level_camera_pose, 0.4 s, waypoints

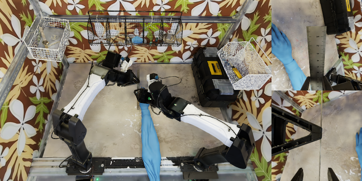R 22 681 428, -59 51 63, 76 60 23, 35. L 12 664 485, 75 62 21, 66 -71 -24, 18. Camera 943, 1 84 54, 100 -1 0
R505670357441551563576560523035 L503666371575562521566429476018

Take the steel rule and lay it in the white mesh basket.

R506674357442552562577560522019 L503666371575562521566429476013
